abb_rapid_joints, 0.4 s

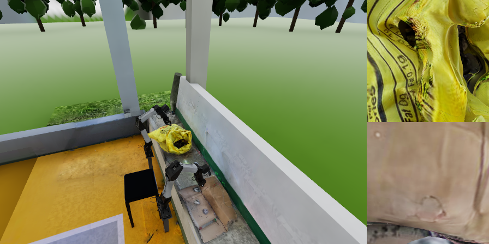R joints 10 104 71 -44 0 0, 369 -294 67, 21 3 -98, 17 -99 1, 39. L joints 12 76 98 -83 7 12, 280 398 325, 49 -1 -87, -3 -100 -1, 95. Camera -127 -1185 1433, 28 78 -56, 94 -34 0
T_ROB_R: MoveAbsJ [10.2,104.1,70.7,-44.0,0.4,0.0], vmax, fine, tool0;
T_ROB_R: g_MoveTo 39.0;
T_ROB_L: MoveAbsJ [12.1,76.5,97.8,-82.5,6.5,11.7], vmax, fine, tool0;
T_ROB_L: g_MoveTo 94.6;

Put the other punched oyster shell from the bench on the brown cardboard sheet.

T_ROB_R: MoveAbsJ [-3.6,96.3,57.2,-35.4,-5.5,-16.1], vmax, fine, tool0;
T_ROB_R: g_MoveTo 35.0;
